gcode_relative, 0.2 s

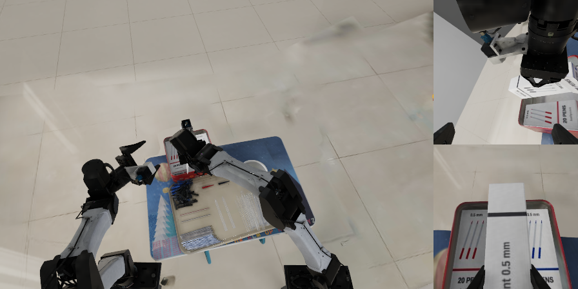R 425 125 127, 70 21 -69, 28 -96 -1, 41. L 330 245 220, 77 -63 -13, -46 -40 -79, 94. Camera -124 13 966, 56 1 -83, 2 -100 0

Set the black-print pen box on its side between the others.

T1 G91 G1 X0.2 Y-0.1 Z-15.6 A-0.1 B0.1 C0.0 S0.0
T2 G91 G1 X0.0 Y0.0 Z0.0 A0.0 B0.0 C0.0 S94.4
